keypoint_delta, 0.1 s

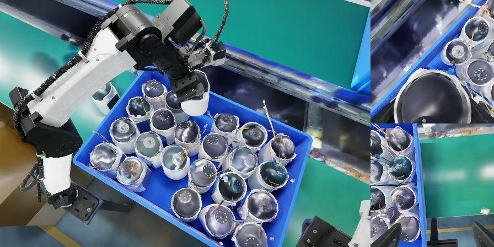R 287 465 -32, 25 89 38, 84 0 -54, 91. L 25 464 338, 46 87 16, 28 3 -96, 85. Camera 735, 0 90 43, 100 0 0

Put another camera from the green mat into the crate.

R500500500504500498496500502 L508500498506493520516494485
